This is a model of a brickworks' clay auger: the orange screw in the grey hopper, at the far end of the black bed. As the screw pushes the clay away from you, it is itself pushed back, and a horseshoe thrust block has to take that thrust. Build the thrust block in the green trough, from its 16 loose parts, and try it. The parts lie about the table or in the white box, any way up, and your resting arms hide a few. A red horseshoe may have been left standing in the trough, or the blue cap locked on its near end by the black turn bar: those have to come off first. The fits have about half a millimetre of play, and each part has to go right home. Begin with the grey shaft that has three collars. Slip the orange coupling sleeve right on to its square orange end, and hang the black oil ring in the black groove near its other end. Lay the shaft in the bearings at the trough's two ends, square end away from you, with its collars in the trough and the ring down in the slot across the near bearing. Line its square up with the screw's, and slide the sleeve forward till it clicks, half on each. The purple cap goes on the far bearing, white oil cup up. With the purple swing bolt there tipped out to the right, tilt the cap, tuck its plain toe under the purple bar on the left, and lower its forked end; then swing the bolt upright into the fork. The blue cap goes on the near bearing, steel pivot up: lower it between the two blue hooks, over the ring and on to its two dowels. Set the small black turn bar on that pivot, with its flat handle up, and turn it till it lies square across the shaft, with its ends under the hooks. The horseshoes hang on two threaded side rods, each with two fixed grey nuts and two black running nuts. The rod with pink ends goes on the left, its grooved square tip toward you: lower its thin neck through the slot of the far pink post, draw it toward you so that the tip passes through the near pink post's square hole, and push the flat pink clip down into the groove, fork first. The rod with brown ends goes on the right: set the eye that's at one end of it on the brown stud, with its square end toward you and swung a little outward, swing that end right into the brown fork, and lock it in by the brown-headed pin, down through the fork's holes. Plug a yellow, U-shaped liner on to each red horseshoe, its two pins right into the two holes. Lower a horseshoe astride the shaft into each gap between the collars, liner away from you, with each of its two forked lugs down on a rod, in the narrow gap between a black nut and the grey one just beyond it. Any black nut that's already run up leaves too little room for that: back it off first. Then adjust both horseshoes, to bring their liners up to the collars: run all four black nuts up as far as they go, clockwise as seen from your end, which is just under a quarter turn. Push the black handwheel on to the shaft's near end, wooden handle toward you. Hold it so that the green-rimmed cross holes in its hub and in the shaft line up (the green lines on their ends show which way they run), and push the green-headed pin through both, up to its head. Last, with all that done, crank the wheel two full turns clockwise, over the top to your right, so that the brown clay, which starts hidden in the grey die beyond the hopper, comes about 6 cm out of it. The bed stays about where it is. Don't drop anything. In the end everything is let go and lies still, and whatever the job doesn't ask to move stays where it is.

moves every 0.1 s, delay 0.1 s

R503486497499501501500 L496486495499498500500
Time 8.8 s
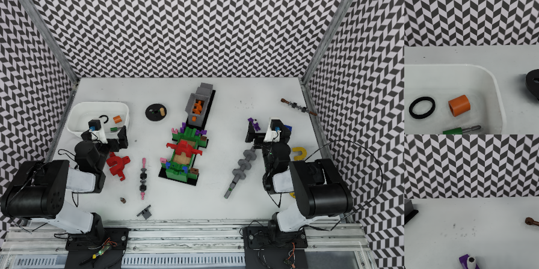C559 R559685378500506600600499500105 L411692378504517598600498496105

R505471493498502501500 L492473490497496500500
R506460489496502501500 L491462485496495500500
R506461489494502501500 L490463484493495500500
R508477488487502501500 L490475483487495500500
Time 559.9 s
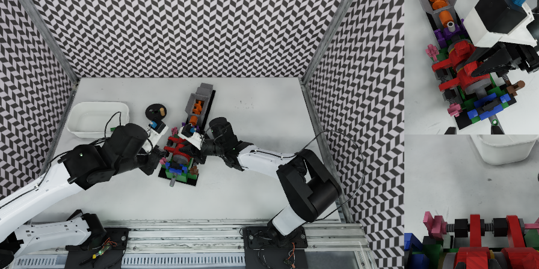C559 R478690353413544523526500597014 L467662336544571555578500437025

R499505499
R499506500
R499505500
R500505499
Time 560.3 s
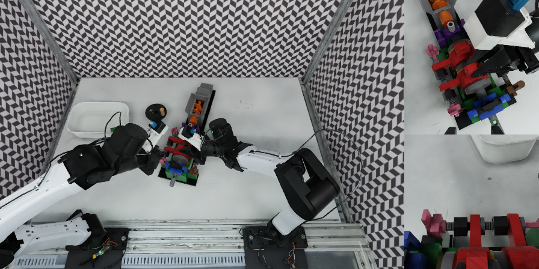C559 R478691353413544523526500597014 L467662336544571555578500437025

R500505499
R500505499
R500505499
R500505499
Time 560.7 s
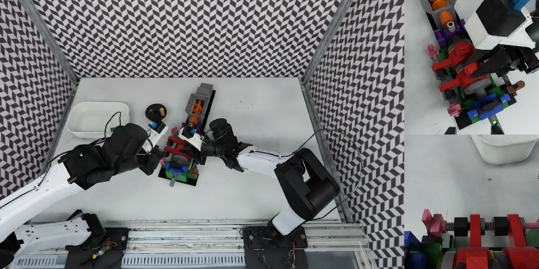C559 R478691353413543523526499597014 L467662336544571555578500437025

R499505499
R499505499
R500505499
R500505500
R500500500500500500490
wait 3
R500500500500500500514
R500500500500500500510
R500500500500500500508
R500502499
R501502499
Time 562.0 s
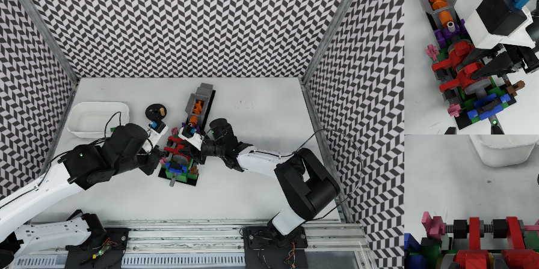C559 R478691353413542524525499597023 L467662336544571555578500437025

R501503499
R501502499
R501502499
R501502499
R501502499
R501502499
R500502499
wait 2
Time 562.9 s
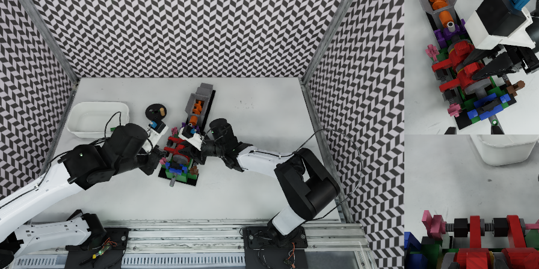C559 R478691353413543523525499597023 L467662336544571555578500437025

hold
hold
R508490498501500500506 L498508505496500497506
R516480496501500500506 L495515509492501493506
R520470496500504500500 L493520510489501490500
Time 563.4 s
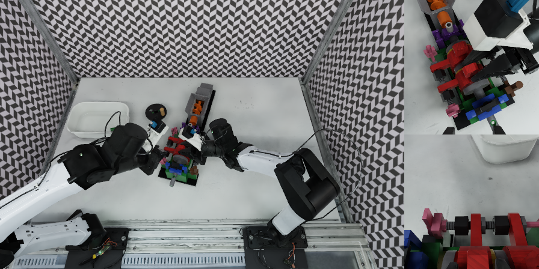C559 R480691353414545523526501597029 L467662337546570554578496438030

R520461498499507500500 L494525506486503489500
R513467494494511497500 L498522501486506488500
R509476494489516494500 L500519500486506486500
R508481497486520492500 L500520500486506486500
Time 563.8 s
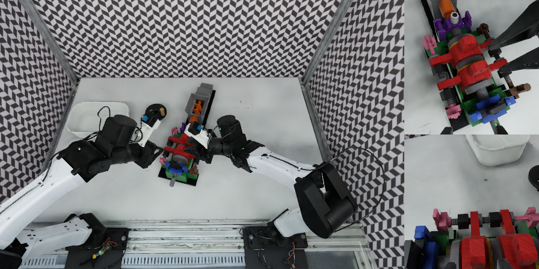C559 R485682350417548528535505594029 L463669342555571545578477442030

R507483497485522491500 L500522499485507486500
R510485500485524491500 L499523499485507486500
R511486501485526490500 L498522499485507486500
R512489501485526490500 L498521498485507486500
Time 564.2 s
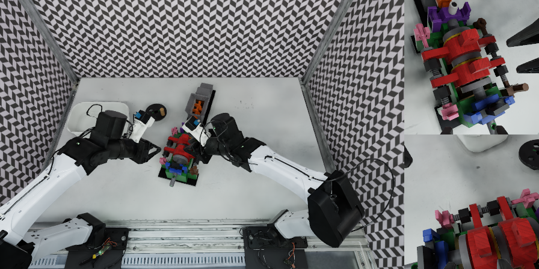C559 R485679349427560533550514585029 L461674344563569536574461445030

R512491501486526490500 L498520497485507485500
R513494501486527490500 L497520497485507485500
R512498500485527489500 L496520496485507484500
R512502500484527488500 L495520495484506484500
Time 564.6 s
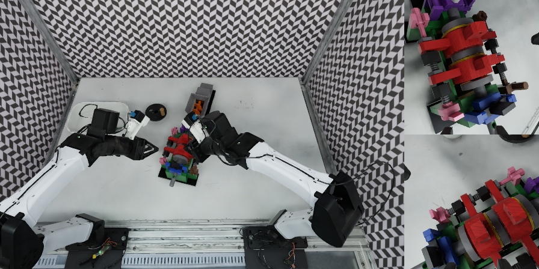C559 R487678348443573537571521568029 L457680347573564524566442452030

R512504500484526488500 L495520492483506484500
R513505500485526488500 L496516494484506484500
R513505499486526488500 L496512496485506483500
R513504497486526488500 L496512496485506483500
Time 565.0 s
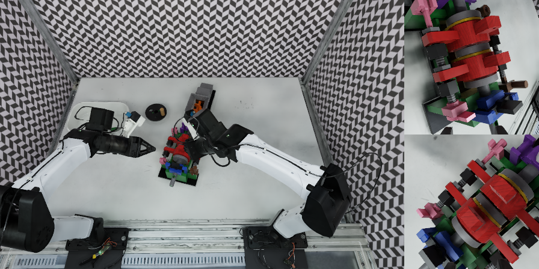C559 R488680347458584535584522549029 L455685349580557515558430459030

R513503496487526488500 L495511496485505483500
R513503496487525488500 L497509497485505483500
R514504496487525488500 L497507498485504482500
R514506495487525488500 L498508498485504482500
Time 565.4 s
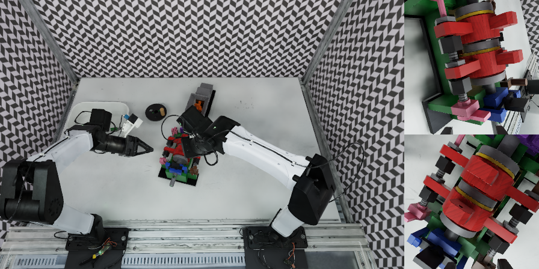C559 R489682346474592528595519526029 L453691351587548506547418468030

R515507494487525488500 L498508497484503482500
R513509492486524488500 L500508496483503481500
R512509491486524488500 L502507496483502481500
R512511492486523489500 L506506496483502481500
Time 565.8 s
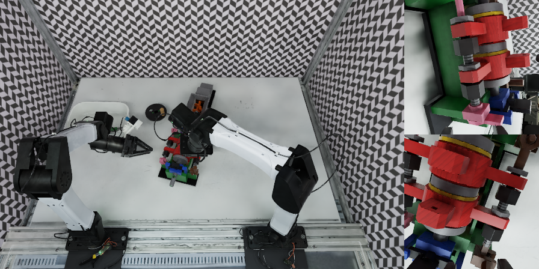C559 R490687345488598518599512502029 L452697353593536498535409478030

R512511491487521490500 L508504495484502483500
R512508492489518491500 L507501495486501485500
R510506494492513493500 L507497493488500488500
R508504496495510495500 L506494492490499490500
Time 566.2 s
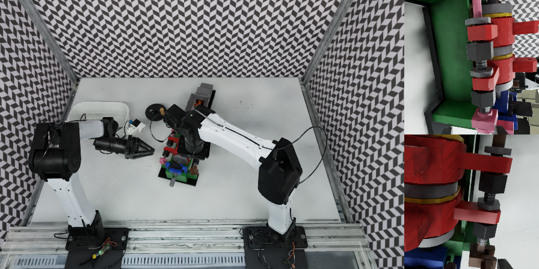C559 R492691343498600507599503484029 L453701354596526493525404486030

R508504498497507496500 L507494493490499492500
R507504500498506496500 L508497492489499493500
R507506500498506495500 L508499492489499494500
R507508500497506495500 L508501492488499494500
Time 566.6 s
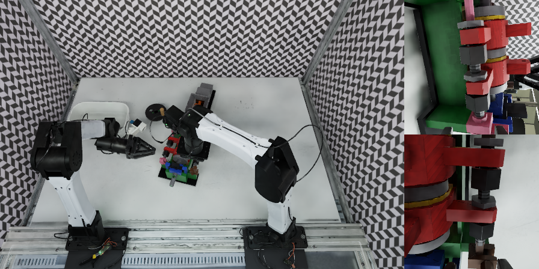C559 R492693342500600504598501479029 L455700355597523493522403486030

R507506500498505496500 L505501492488499494500
R507502500499503496500 L503501491488498495500
R507499500499502497500 L502500491489498495500
R507499500499502497500 L501500490489499496500
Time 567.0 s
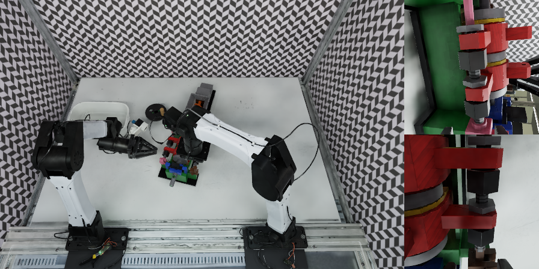C559 R492695342501600503597500477029 L456701355597522493521403487030

R507499500500502497500 L501499489489499496500
R507499500500502496500 L501499489489499496500
R507499500500501497500 L501500490490499496500
R506499501500501497500 L501501490490499497500
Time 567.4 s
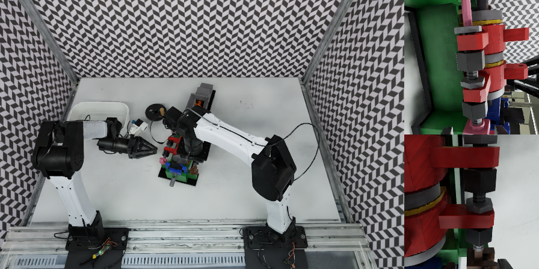C559 R493695342502600501597498475029 L456700354598519493518402489030

R504499502 L500503491491500499500
R502499503 L500503494494500500500
R500499503
R500499502 L500497502503500500500
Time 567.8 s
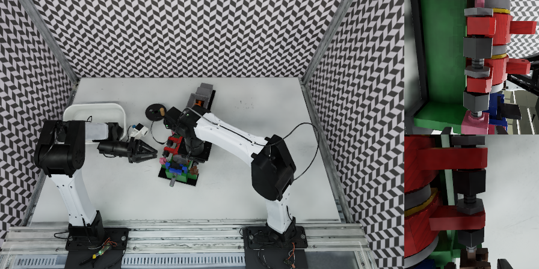C559 R494695342504600501597497475029 L456701352598517492517401499030

L500497503504500500500
L500497503504500500500
L500497503504500500500
L500497503504500500500
